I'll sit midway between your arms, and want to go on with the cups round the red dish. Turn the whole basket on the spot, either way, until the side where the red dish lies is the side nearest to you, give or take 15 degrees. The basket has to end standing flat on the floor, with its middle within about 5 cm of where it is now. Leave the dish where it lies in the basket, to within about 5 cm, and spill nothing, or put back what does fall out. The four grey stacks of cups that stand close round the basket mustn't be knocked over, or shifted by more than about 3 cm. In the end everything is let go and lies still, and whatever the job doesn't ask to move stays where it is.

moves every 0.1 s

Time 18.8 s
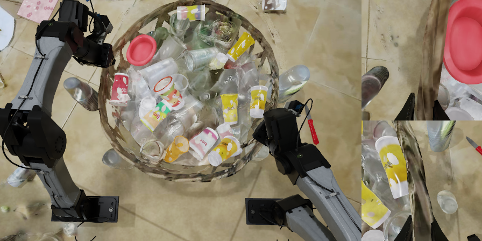C577 R563701295506586551586522454020 L441697347527594519594478476019

R502502499499501499488 L505508494498500501488
R502502499499500499491 L503508494498499501491
R501502499499500499493 L500507495498499501493
R502502499499501499495 L498504496498499501495
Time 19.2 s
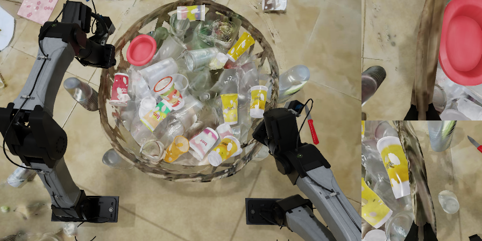C577 R563701295505585552585524453006 L443698346528594518594476477008

R503502498499500498495 L498504496499500502495
R503502498499499497495 L498504497499501502495
R503502498499498496495 L498504497499501502504
R506494502499495496504 L496495493499499502500
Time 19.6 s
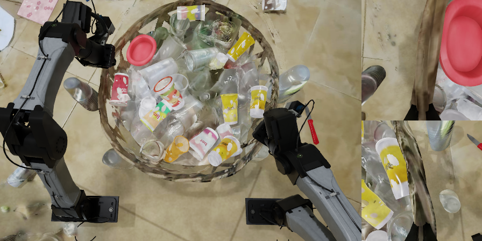C577 R563701295505585552584525451006 L443698346528594518595476478007

R508485506499493496500 L495487488499498502500
R512482518499487496500 L492486477499492501500
R516479532501481495500 L490484466500487501500
R517480541502477495500 L490484457501482502500
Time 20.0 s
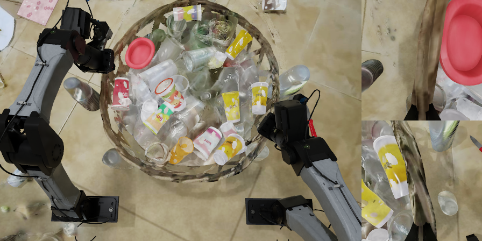C577 R566701299500588548587524457006 L442698340527595518596475486007

R516481546504475495500 L491484454501481502500
R511481540505479496500 L491483463501484502500
R509480542506478497500 L493483465502484502500
R509479547507477497500 L496483464503482502500
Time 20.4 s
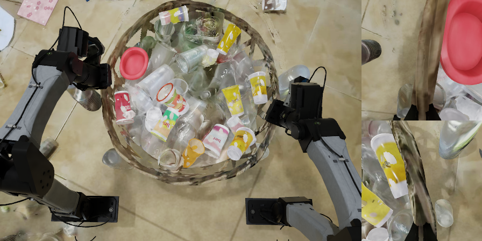C577 R570701309491589545593523473006 L441698327523595520597476503007

R507479543507480497500 L497483469503484503500
R504478546508479498500 L499483469504484503500
R503477550508478498500 L501483468505482502500
R501477546509480499500 L500483472505483502500
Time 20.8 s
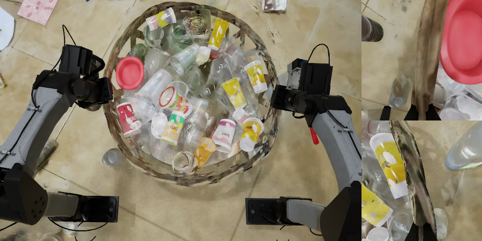C577 R572701321484589542597523489006 L441698316518596521596478519007

R499476547509480499500 L503483472505483502500
R497476550509479500500 L506483471506481502500
R497476547509481500500 L505483475506483502500
R494475548510480500500 L506483475507482502500
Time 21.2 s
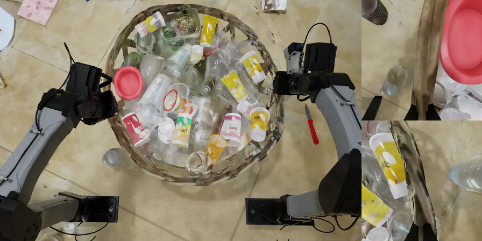C577 R573701331478590538597522505006 L445698306514596523592479534007

R492475552510480501500 L508483475507481502500
R491475547510481502500 L506483478507482502500
R488475547510481502500 L507482479507482502500
R484474550509480503500 L510483477507481502500
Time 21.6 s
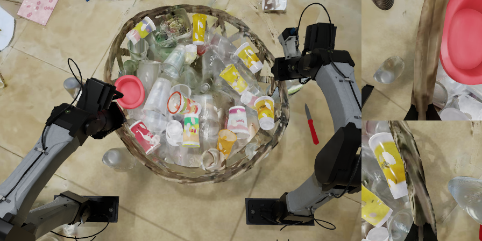C577 R572701343472590533595522520006 L450698297509597523585480548008

R484474547510481503500 L507483481508482502500
R480475547510481504500 L508483482508481503500
R476475547510480504500 L509483481508481503500
R477480543510482505500 L507486486509483503500
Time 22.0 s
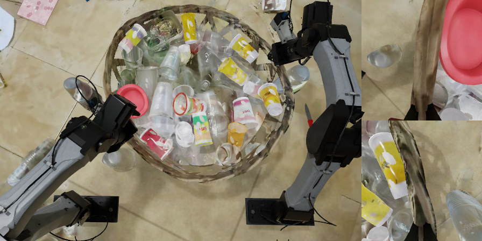C577 R569701354467590527590523536006 L457697288505597524576481562008

R478486535510486505500 L501489492509486503500
R482492524510491505500 L495492499509490503500
R485498517509493505500 L492494503508493503500
R486498514508495504500 L489493505508495503500
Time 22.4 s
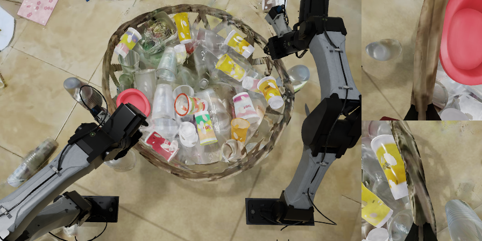C577 R567701359463589528588523543006 L459698286503597525572481567008

R488499510506495504500 L488493505508496503500
R490499508504496503540 L488492505507497504540
R491499507504496502540 L488492505507497504540
R492501503501496502536 L491494504505498503534
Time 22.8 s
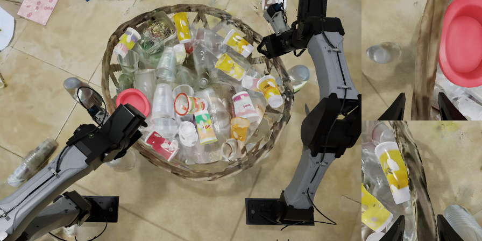C577 R565701361462587531587522544048 L458697287501596528571480567049

R495501502501497502516 L493495502504498502514
R495501502501497503507 L494495501503498502506
R495501502501497503500 L494495501503499501500
R495501502501497503500 L495495501503499501500
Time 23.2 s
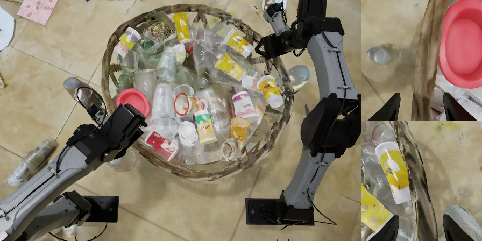C577 R565701361462587531587522545059 L457697287500596529571480567059

R495501502501497503500 L495495500503499501500
R500491498501497503500 L493488499503499501500
R505482493 L491481499503499501500
R515464483501502501500 L489468502504501500500
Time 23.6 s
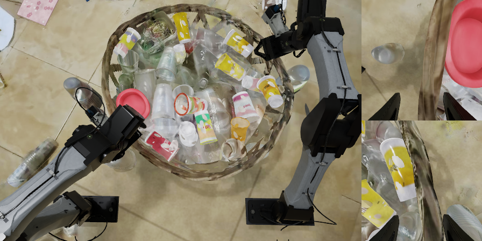C577 R564701359460587528585525546059 L456696285498596527571482568059

R523444477504505501500 L489457509505503499500
R527435473506509501500 L488457517506505498500
R525436470507511500500 L487466519505508498500
R520450467505512501500 L486473518504510499500
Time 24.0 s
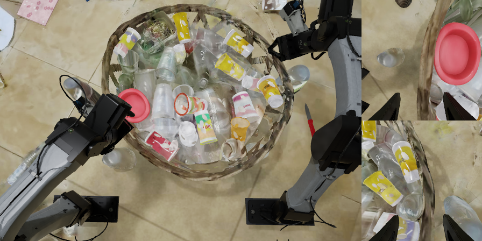C577 R571686353462586534588523542059 L452688289499596529572480566059

R513471474501510501500 L491479512503509499500
R514478472500513501500 L490483516503512499500
R515479466500517501500 L486487521503513499500
R516476465501519500500 L484489523502514500500
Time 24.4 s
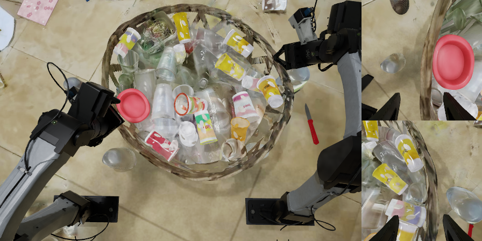C577 R573680342465586538592524531059 L446684294502596529577480560059

R516472463504522500500 L485492529503517500500
R515475461504525500500 L486494534503519499500
R513483466501521500500 L489494528503517499500
R512485466501523500500 L491495530503518499500
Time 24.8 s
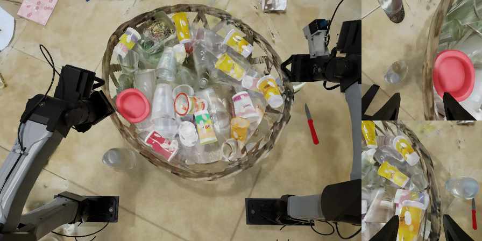C577 R575673331473584547596523515059 L440686303506596527584481550059

R511489463501525500500 L491494535504519499500
R509491467501521500500 L492494531504515499500
R508488467502522499500 L493495532504517499500
R504491464502524499500 L493495537505518499500
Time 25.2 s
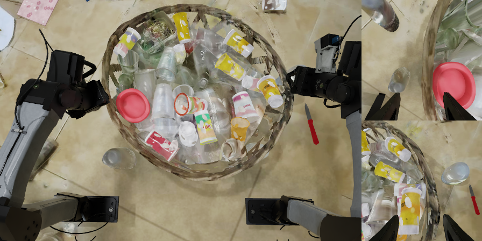C577 R577671321483584552597523496059 L436688312511596525590480538059

R503495468501520499500 L494494533505515499500
R503493467502522499500 L494497534504516500500
R502496463502525499500 L495496538504517499500
R502497468502522499500 L495496534504514499500
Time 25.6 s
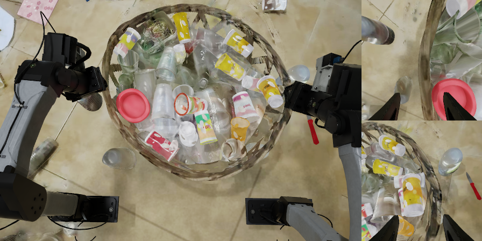C577 R574670310492582556595523480059 L434690323514596524595480525059

R503497467502523499500 L495498534504515499500
R503503463501525499500 L496498538504516499500
R503505465500523499500 L496498536504515499500
R504509470502523498500 L497503532503514500500
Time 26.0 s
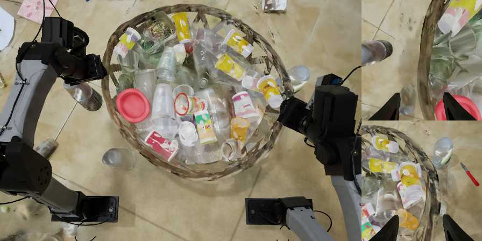C577 R572670299502582557591522465059 L432692334518596523597479513059

R504515475502522498500 L498503529503513500500
R504519476501521498500 L499503529503512499500
R507514480502520498500 L498503524502510499500
R509508485503516498500 L498500518502508499500
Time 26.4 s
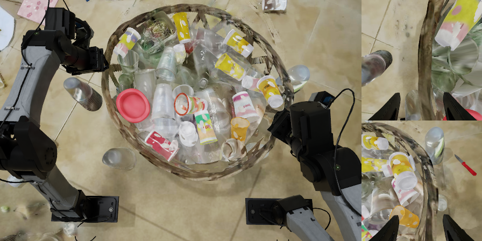C577 R569676293510582556586522453059 L432696342521596521598478502059

R510508490503513498500 L499498513503505499500
R509509493502510498500 L500496509503504499500
R507509496501508498500 L500496508503502499500
R506507498502506498500 L499497509503502500500
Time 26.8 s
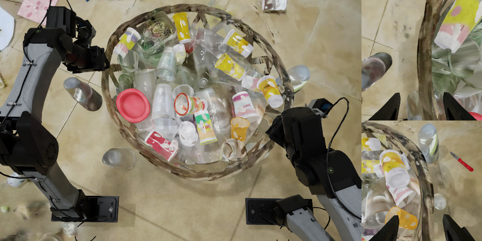C577 R569679291514582556582521448059 L432698342521596520598478499059

R505506499503505498500 L499498510503502500500
R505508498502505498500 L500498510503502500500
R505507497502505498500 L500497511503501499500
R506504498502504498500 L500495510504501499500
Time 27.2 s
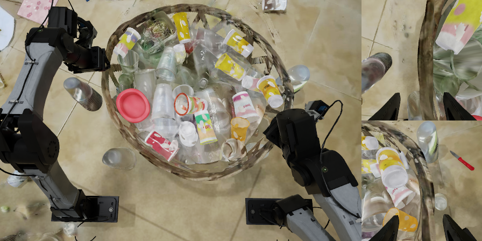C577 R569682291515582555582521446059 L432699343521596519598478499059

R506501498502504498500 L500494510504501499500
R506499499502504498500 L500493508504501499500
R506498499502504498500 L499493507503501499500
R506498499502503498500 L499494507503501500500
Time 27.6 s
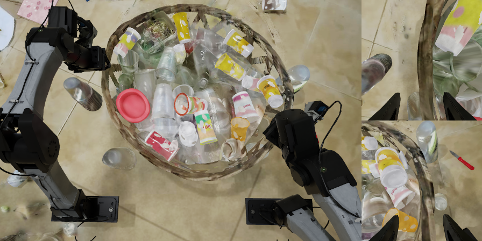C577 R569682291516582555581521446059 L432699344522596519598478498059

R506498499502503498500 L499493507503501500500
R506498498502503498500 L499493507503501500500
R506498498502503498500 L499493507503501500500
R506498499502503498500 L499494507503501499500
R506498499502503498500 L499494507
R506499498502503498500 L499495505
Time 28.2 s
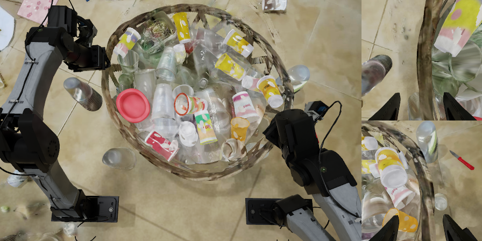C577 R569682291516582555581521446059 L432699344522596520598478497059

R506498498502503498500 L499496505
R506498498502503498500 L499496505
R506498499502503498500 L499496505
R506498499502503498500 L499496505
R506498499502503498500 L499496505
R506498498502503498500 L499496504
R506498498502503498500 L499497503
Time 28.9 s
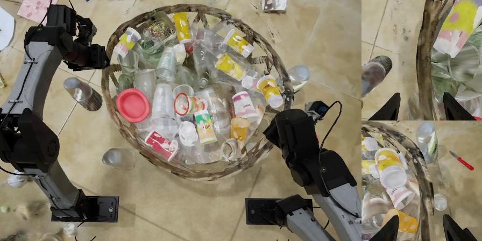C577 R569682291516581556581521446059 L432698345522595521597478497059

R505499499502503499500 L499498502
R505499498 L499498502
R505500498 L499498502
R505499499 L499499502
R505499499 L499498502
R504499499 L499499502
R504499499 L499498502
R506510500501501499500 L504509502501499500500
R507522502 L509521502
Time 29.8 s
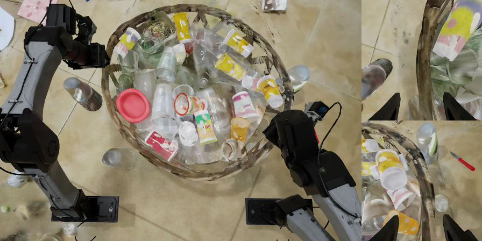C577 R569684292516580557581523446059 L432698347523594525597478496059

R506530501 L512532498
R505531500 L512540491494498500500
R503525500 L512537492494498501500
R503521499 L510532492495498501500
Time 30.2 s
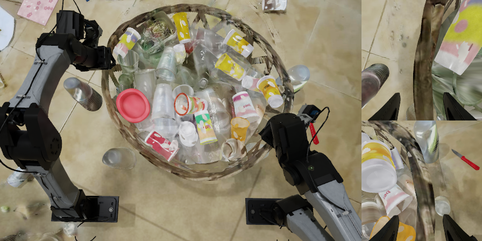C577 R569693293516580558581523446059 L435706349523594526597477497059

R503513499499500499494 L506522491495498501494
R503507498499500499494 L503515490496499501494
R503503499499500499488 L502511491496499501488
R503502499499500499488 L502510491496499502488
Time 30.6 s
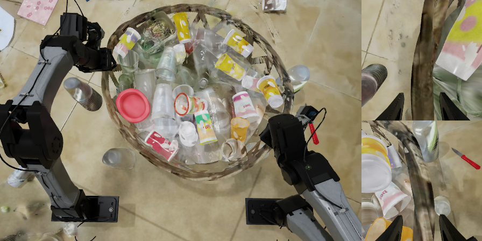C577 R569695293516580557581522446047 L436709349523594525597477497046

R503502499500500499488 L502510491496499502488
R503502499500500499488 L502510491496499502488
R503502499500500499488 L502510491496499501488
R503501499499500499488 L502510491496499501488
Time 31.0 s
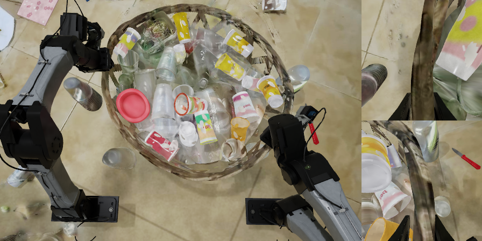C577 R569695293516580557581522446029 L436709349523594525597477497028

R503501499499500499488 L503510491496499501488
R503501499500500499488 L502510491496499502488
R503501499500501499488 L502510491496499502488
R503501499500501499491 L502510491496499502491
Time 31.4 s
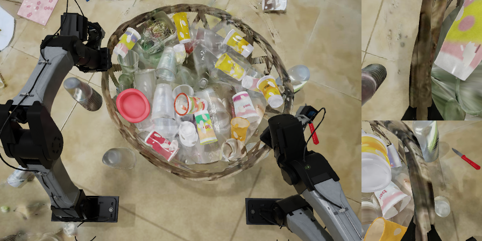C577 R569695293516580557581522446010 L436709349524594525597476497009

R503501499500501499493 L501510491496499502493
R503501499500501499495 L499510491496499502495
R503501499500501499495 L499510492497500502495
R503501499500500499495 L499510492497502503495
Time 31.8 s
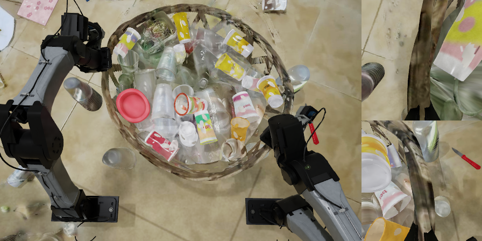C577 R569695293516580557581522446007 L437708349524594525597475500006

R503501499500500499495 L499510491497502503504
R506492503499499499504 L497502487497500503500
R508484507499497498500 L495494483497498503500
R513481521500491498500 L493493470497493503500
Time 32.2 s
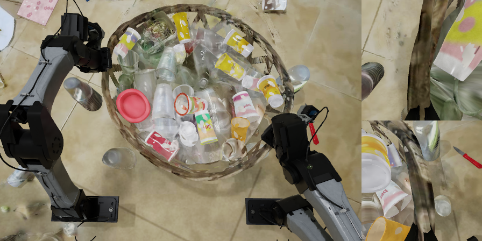C577 R570695293513582556581523447006 L437708348525594525597474501006

R518477534501486497500 L490491459498488503500
R515478529502488496500 L490491463498489504500
R513480533503487497500 L491491462498488504500
R513481539504485498500 L492491459500486504500
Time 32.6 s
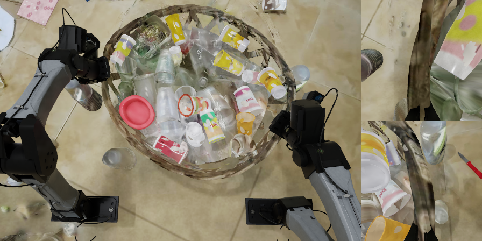C577 R574695301506583555588521457007 L436708339522594526595473513006

R512480539505486498500 L492491460500486505500
R510479542505485498500 L494491458499485505500
R509478547506484499500 L496491457500485505500
R507478545506485499500 L497490460500485505500
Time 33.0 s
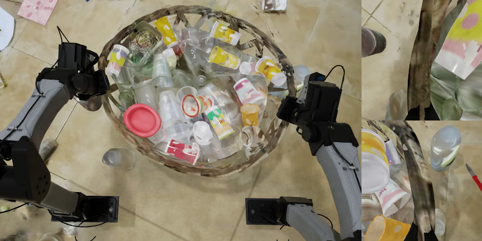C577 R578695312498584554594521472007 L435708327518594528592474528006

R504477546506485500500 L499491459500485505500
R503476550507484500500 L501491459501484504500
R502476547507486500500 L501491462501485504500
R499475548507486501500 L502491462501485504500
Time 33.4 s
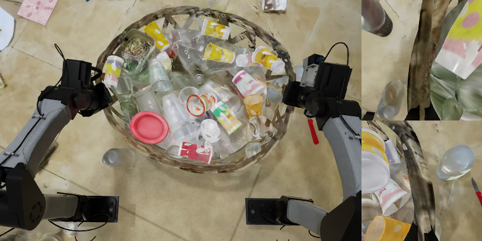C577 R580695324489585552597521486007 L436708316513595529587475543006

R497474551508485501500 L505491462502484504500
R496474548508487501500 L505491465502485504500
R493474548508486502500 L507491465502485504500
R491474551508485502500 L509491465502484504500
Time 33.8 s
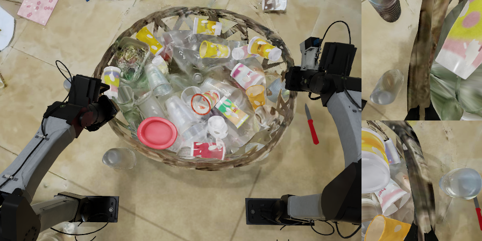C577 R581695335481585549598521502007 L440708306508595529580477556006

R490474549508487502500 L508492468503485504500
R486474549508486503500 L509492468503484504500
R483473552508485503500 L511492467503483504500
R481473548508487503500 L509492471503484504500
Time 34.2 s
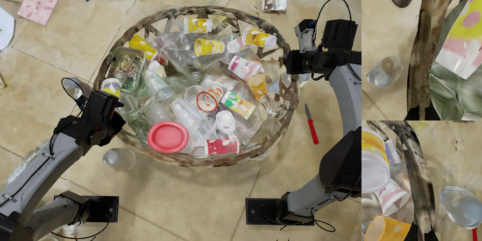C577 R580695346474585546597521515007 L445707297503596529571478567007

R477473548508486504500 L510493472504484503500
R473474550507485504500 L511494471504483503500
R472474547508486504500 L509494474504484504500
R469475546508486504500 L511494475504484504500
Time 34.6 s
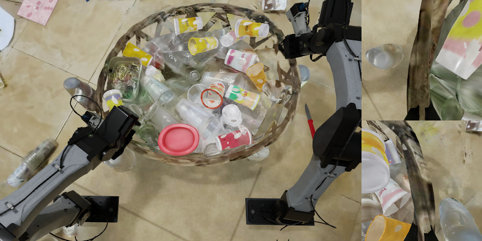C577 R576695360466585540592522532007 L452707287497596528558479578007

R467474546508486504500 L513494474504484504500
R471475537508489505500 L508494482504487504500
R476481529508493504500 L504496490504491504500
R480485524507495504500 L503497494503493503500
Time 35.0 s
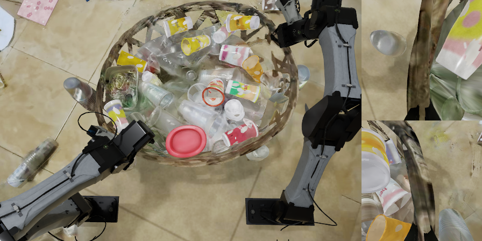C577 R571695368460584536587523544007 L457708281493596528548478585007

R483492520507497504500 L500499496503495503500
R485499515506499504500 L497501499502497504500
R486498511505500503500 L495500500502498503500
R489498507503501502500 L494500500502499503500
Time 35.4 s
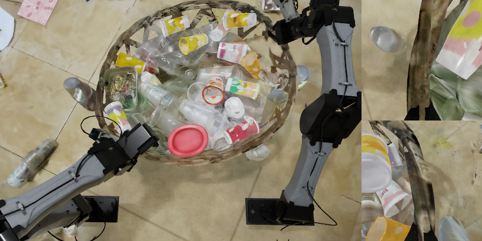C577 R569695371456582538585524547006 L458708280492595529545478586007

R490498505501501501540 L494499500501500503540
R490498505501501501540 L494499499501500504540
R492499502500501501536 L494499499501500503535
R496499502500501501516 L495498500502500503514
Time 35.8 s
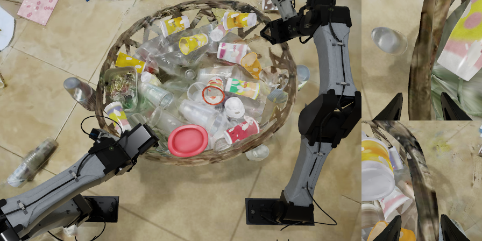C577 R568695373457581540586522547057 L458709280491595528546479586056

R497499500499501501507 L495498500502500502507
R497499500 L495498500
R496499500 L496498500
R496499500 L496498500
R501490495 L494487498
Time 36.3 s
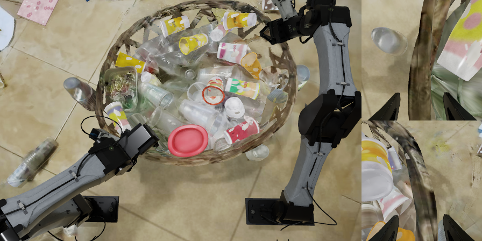C577 R568695373458581540586522547060 L457709279490596528546480586059

R506481489 L492476497502501502500
R513464477500502501500 L488456500503505502500
R519447468503503500500 L487439505505508500500
R524435458505506498500 L480434512505515501500
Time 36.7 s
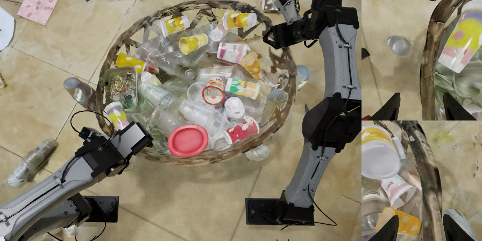C577 R571690365459583536587524543060 L453697277487596526550484585059

R524432453507507496500 L473437517505520503500
R517449458505507496500 L475453515504521504500
R511467469503506497500 L481467511503520505500
R508482478500505498500 L485478507501517505500
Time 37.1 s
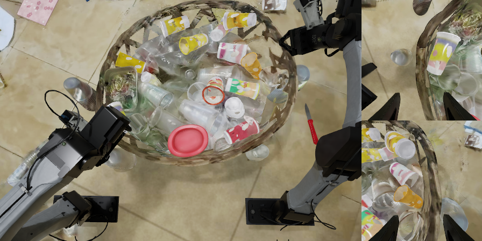C577 R575675353464583543590518540060 L445683282489595530563484576059

R508489484499505499500 L487481505501514504500
R507488485500505500500 L489483504502511502500
R506485486501504500500 L491484503502509501500
R505484489502503500500 L494486501502507500500
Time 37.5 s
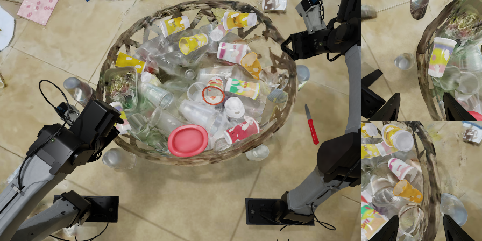C577 R577675350467584542591517537060 L443680284489595530570486570059

R504484490502503500500 L494487501502506500500
R504486489501504500500 L493487502503506501500
R504486488501504500500 L492486502503506501500
R504485488501504501500 L492485502503505501500
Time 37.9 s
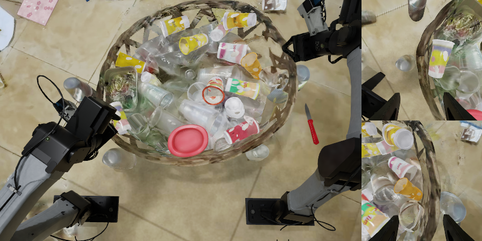C577 R577673348468585543592516536060 L441679285489595530574487566059

R504486490502503501500 L493487501503504500500
R504488493501503501500 L495489500503503499500
R503490494501503501500 L497491498503502499500
R502490495 L497491498
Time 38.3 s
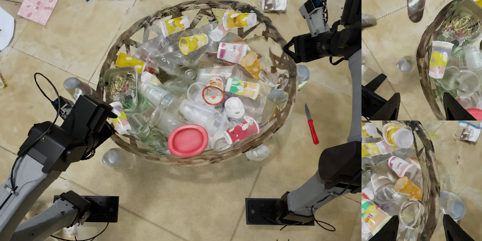C577 R578673346469585543592516535060 L440678285489595531576488564059

R502490495 L497492498
R502490496 L497492498
R502489496 L497492498
R502491496 L497492498
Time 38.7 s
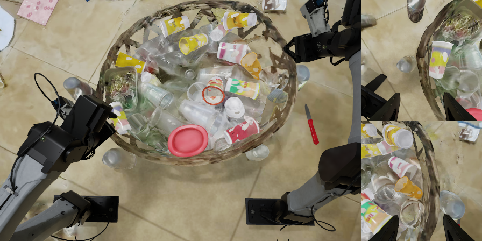C577 R578672346469584544593515535060 L440678285489595531576488564059

R502493497 L497492498
R501493497 L497492498
R501493497 L498493499
R501493497 L498495500
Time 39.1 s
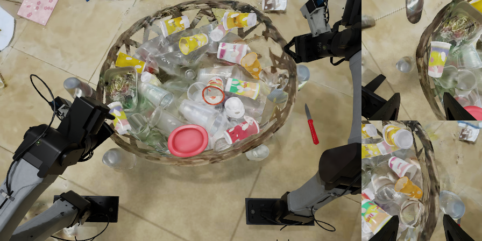C577 R578672346469584544593516534060 L440677285491594533576485563059

R502493497 L499498500
R501493497 L498499500
R501493497 L499499500
R501493497
R501493497
R501493497 L499499500
R501494497 L499499500
R501496498 L499499500
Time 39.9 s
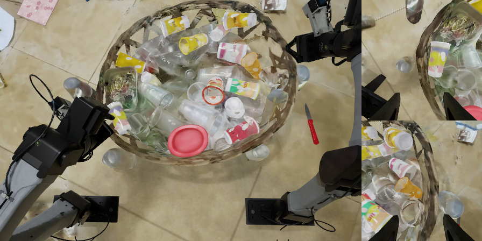C577 R578670346470584546593515534060 L440676285491594533576485563059

hold
hold
hold
hold
hold
